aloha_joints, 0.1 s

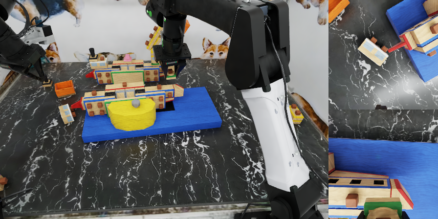R joints 28 127 128 -81 3 21, 414 -87 142, 17 4 -98, 15 -99 -1, 30. L joints 1 94 91 -72 12 23, 345 273 189, 25 -20 -95, -42 -91 8, 0. Camera -158 -35 505, 74 -4 -67, -6 -100 0
[0.021, 1.642, 1.588, -1.264, 0.203, 0.410, 0.00, 0.483, 2.222, 2.243, -1.414, 0.048, 0.372, 0.33]

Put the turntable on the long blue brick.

[0.018, 1.628, 1.596, -1.266, 0.174, 0.414, 0.00, 0.523, 2.238, 2.265, -1.415, 0.078, 0.443, 0.00]
